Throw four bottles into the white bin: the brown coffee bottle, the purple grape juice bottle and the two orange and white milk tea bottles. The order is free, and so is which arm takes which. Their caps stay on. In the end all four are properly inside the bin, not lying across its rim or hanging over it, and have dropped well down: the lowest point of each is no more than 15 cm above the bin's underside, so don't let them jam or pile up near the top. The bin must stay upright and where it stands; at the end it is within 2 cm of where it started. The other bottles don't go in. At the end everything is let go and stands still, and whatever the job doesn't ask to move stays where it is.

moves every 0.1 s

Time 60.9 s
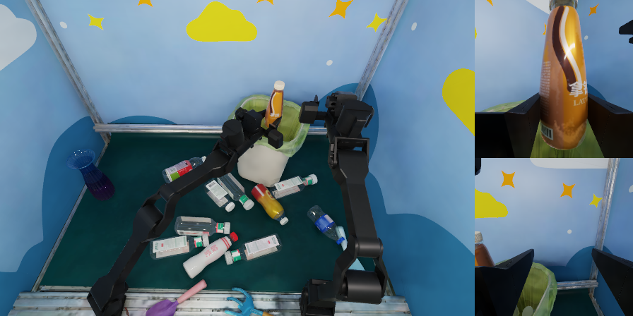C550 R573610403509501600600500491079 L536634414570480569570501429042

hold
hold
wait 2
L500498500500500500538
L501500500499500500538
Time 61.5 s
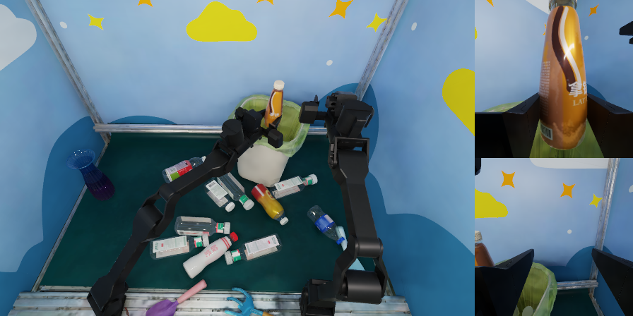C550 R573610403509501600600500491079 L536633414570480569570501429055

L500498500500500500535
L500498500500500500514
L495493494
L489490489499500501500
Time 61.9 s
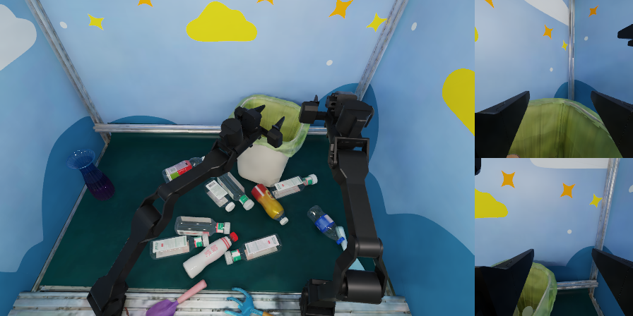C550 R573610403509501600600500491079 L535632412570480569570501429080

L481483480496500504500
L476478474494500506500
L472477472492500507500
L473476471492500507500
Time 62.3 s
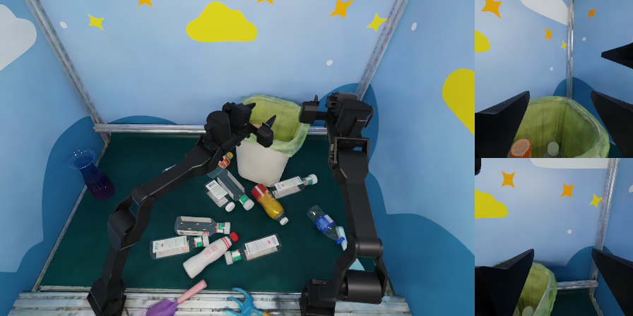C550 R573610403509501600600500491079 L525622403571491570570501429080

L477480475493500507500
L480483478494500506500
L490492487497500503500
L496497496
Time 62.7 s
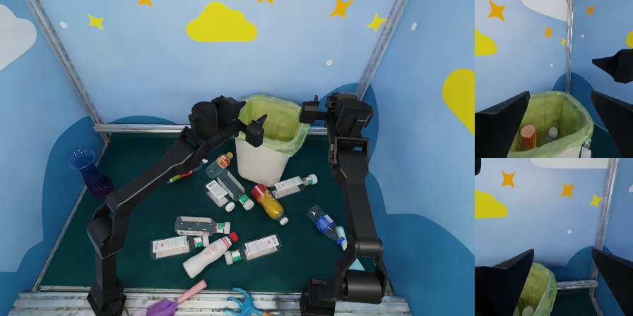C550 R573610403509501600600500491079 L518616395571499570570501429080

hold
hold
hold
hold
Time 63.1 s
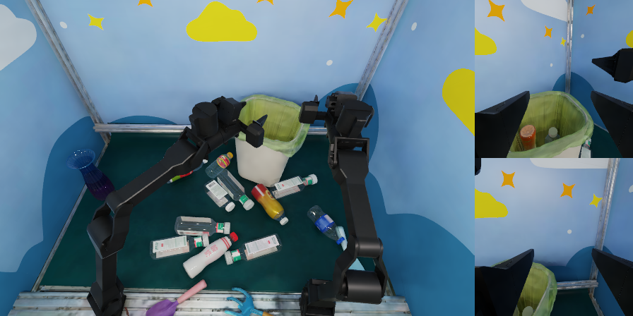C550 R573610403509501600600500491079 L518616395571500570570501429080

hold
hold
hold
hold
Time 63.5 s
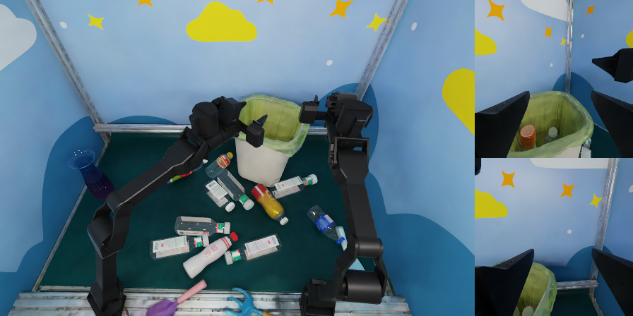C550 R573610403509501600600500491079 L518616395571500570570501429080

hold
hold
L501502500
hold
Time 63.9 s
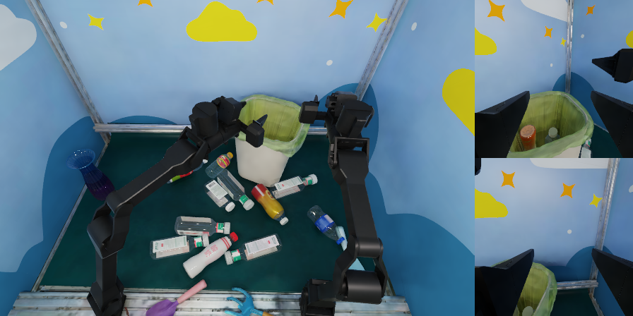C550 R573610403509501600600500491079 L518616395571500570570501429080

hold
hold
hold
hold
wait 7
done
